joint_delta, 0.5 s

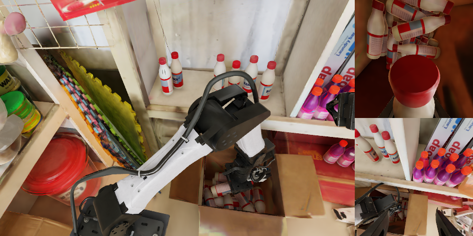R joints -7 54 44 -32 -13 -11, 295 -225 684, 74 14 -66, 18 -98 -1, 60. L joints -47 156 84 -25 1 20, 252 -36 271, -8 9 -99, -92 -39 4, 40. Camera -75 20 1043, 61 22 -76, 23 -97 -10

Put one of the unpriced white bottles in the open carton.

R500500500500500500499 L493681669425501649490
